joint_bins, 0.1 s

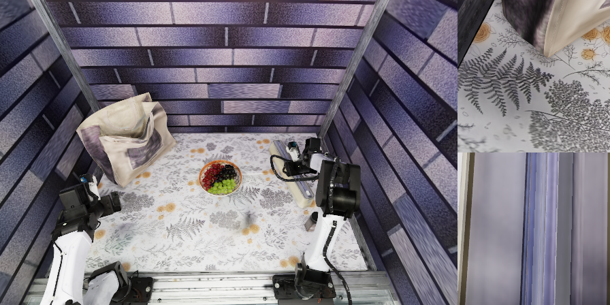R joints -12 118 77 -24 -19 -23, 469 -348 39, 47 22 -86, 28 -95 -9, 56. L joints 23 48 32 -27 4 3, 255 400 150, 70 23 -68, 31 -95 0, 94. Camera -138 -38 870, 65 -2 -76, -2 -100 1

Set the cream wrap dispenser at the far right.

127 130 128 130 127 127 139 128 128 128 128 128 128 255
